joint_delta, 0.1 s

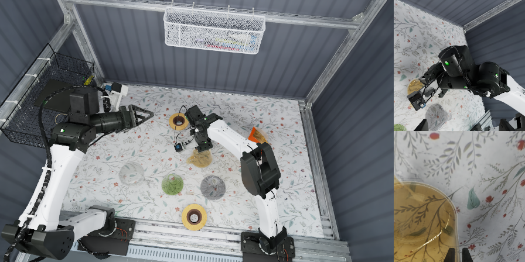R joints 40 124 102 -55 4 -79, 367 -9 74, 21 11 -97, 85 46 23, 7. L joints -4 65 76 -45 45 -33, 289 167 362, 54 -75 -39, -23 -57 79, 61. Camera -124 -23 956, 54 3 -84, 10 -100 3

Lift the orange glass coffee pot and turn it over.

R501499590407500501493 L500500500500500500501
